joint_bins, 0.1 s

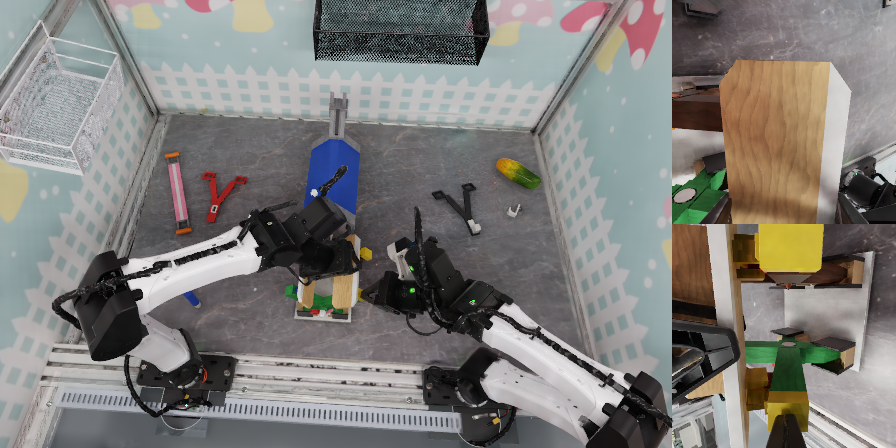R joints 46 51 34 -28 -21 60, 146 -69 148, 20 73 -66, -1 -67 -74, 0. L joints -54 86 67 -39 11 -59, 197 -21 157, 15 -53 -84, -1 -84 54, 55. Camera -145 -12 944, 49 2 -87, 6 -100 1

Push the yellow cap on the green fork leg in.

128 128 128 129 128 128 0 128 128 128 128 128 128 38
